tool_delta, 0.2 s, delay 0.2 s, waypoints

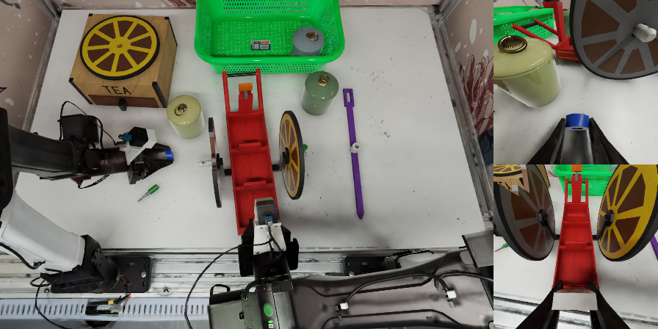R 27 592 91, -11 62 78, 99 3 12, 32. L -197 676 268, 86 44 27, 30 0 -95, 30. Camera 700, 0 94 34, 100 0 0

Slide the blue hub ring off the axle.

R500499500500500500468 L495501499499501498470
